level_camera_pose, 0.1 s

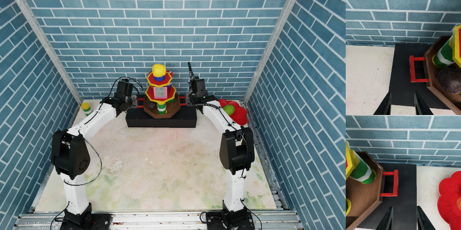R 119 676 684, -7 64 77, 100 1 8, 31. L -226 673 658, -6 64 77, 100 0 9, 31. Camera 890, 1 77 64, 100 -1 0
R530669421493564577600501508031 L443668415494564577600500509031

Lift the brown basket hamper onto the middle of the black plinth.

done
